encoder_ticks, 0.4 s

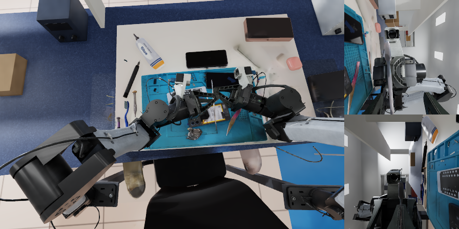R joints 35 122 47 75 -36 90, 347 -39 126, 33 95 1, 0 1 -100, 4. L joints -46 121 50 73 25 -89, 310 -21 144, 33 -94 3, -4 2 100, 56. Camera 160 100 608, 22 1 -98, 1 -100 -1
2445,3433,2582,2902,1637,3075,4,1528,3422,2614,2875,2331,1033,56

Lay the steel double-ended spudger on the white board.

2445,3433,2582,2902,1637,3075,0,1525,3441,2613,2879,2313,1021,57
